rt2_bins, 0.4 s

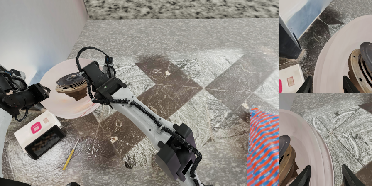R 456 141 195, 70 20 -68, 1 -96 -27, 52. L 397 415 198, 67 9 -73, 40 -88 26, 51. Camera 96 -11 698, 51 -1 -86, -1 -100 0

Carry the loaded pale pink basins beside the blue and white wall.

0 112 118 159 124 132 127 113 112 120 153 125 132 126 116
